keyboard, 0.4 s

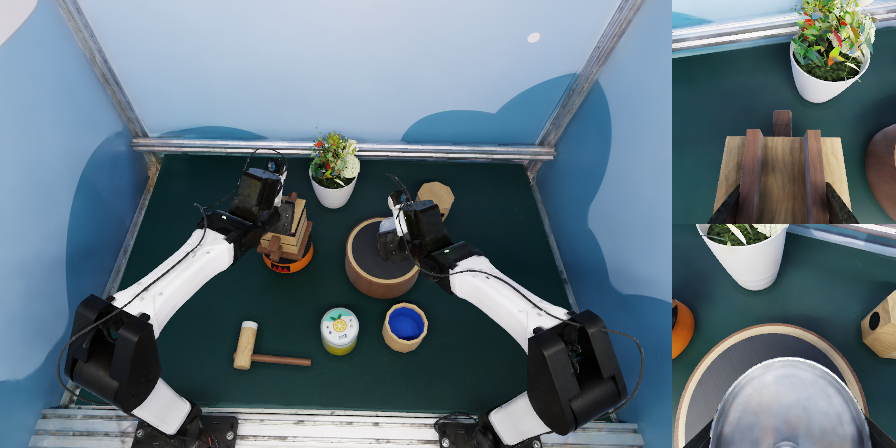R 143 755 483, -23 69 68, 94 0 33, 73. L -122 706 522, 17 67 72, 97 0 -23, 50. Camera 901, 1 83 56, 100 -1 0

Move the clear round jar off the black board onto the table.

R> a1 x42 L> r1 x42
